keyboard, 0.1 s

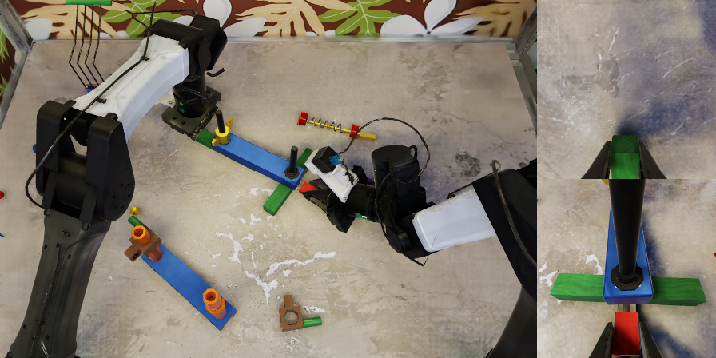R 74 700 353, -71 53 46, 54 0 84, 22. L -152 697 487, -8 99 6, 51 -1 86, 24. Camera 720, -1 88 48, 100 1 0

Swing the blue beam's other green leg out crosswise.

R> a1 r1 k1 x22 L> x24
